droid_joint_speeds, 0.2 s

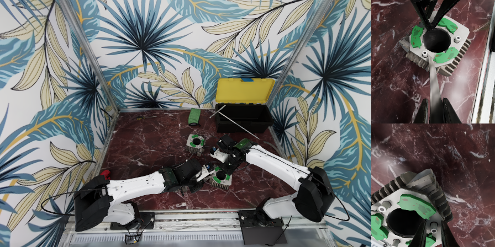R joints 36 82 60 -62 0 -10, 208 -152 108, 6 7 -100, 72 -69 0, 19. L joints -63 77 45 -15 4 3, 151 -27 125, 22 -63 -74, -93 -36 3, 17. Camera -102 69 880, 62 -2 -78, -2 -100 1

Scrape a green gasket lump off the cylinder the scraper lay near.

[0.02, -0.01, 0.01, -0.01, 0.00, 0.02, 0.80, 0.00, 0.00, 0.00, -0.01, 0.00, 0.00, 1.00]
